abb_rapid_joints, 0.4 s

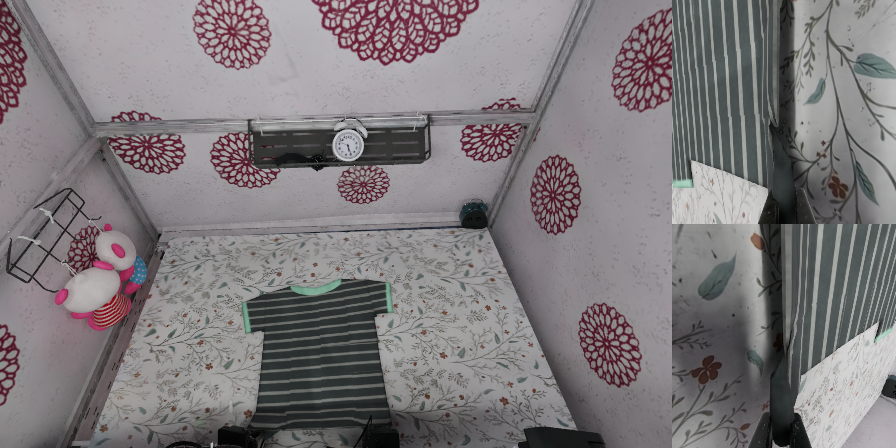R joints 88 78 37 -49 41 -2, 118 -121 56, 67 -2 -74, 74 1 67, 11. L joints -75 43 16 -28 -26 31, 121 127 59, 57 -40 -72, -78 1 -62, 11. Camera -61 -44 887, 69 -1 -72, -3 -100 -2
T_ROB_R: MoveAbsJ [87.6,77.5,36.5,-48.7,40.9,-2.2], vmax, fine, tool0;
T_ROB_R: g_MoveTo 11.4;
T_ROB_L: MoveAbsJ [-75.2,42.5,16.3,-28.4,-26.0,31.1], vmax, fine, tool0;
T_ROB_L: g_MoveTo 11.4;

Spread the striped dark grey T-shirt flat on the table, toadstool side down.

T_ROB_R: MoveAbsJ [88.6,77.4,37.5,-50.7,41.5,-0.8], vmax, fine, tool0;
T_ROB_R: g_MoveTo 40.1;
T_ROB_L: MoveAbsJ [-75.6,41.8,16.6,-29.7,-26.4,30.3], vmax, fine, tool0;
T_ROB_L: g_MoveTo 40.4;
